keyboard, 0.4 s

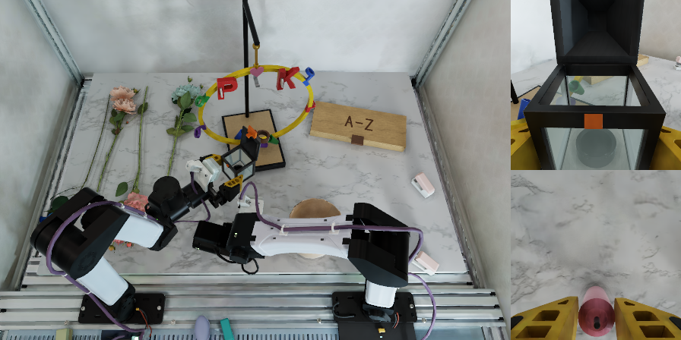R -9 875 326, 7 85 52, 99 -1 -12, 23. L -55 798 463, 77 3 64, 64 0 -77, 61. Camera 950, 1 87 50, 100 -1 0

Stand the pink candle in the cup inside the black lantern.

R> d10 r71 w13 k1 q11 l2 x23 L> x40
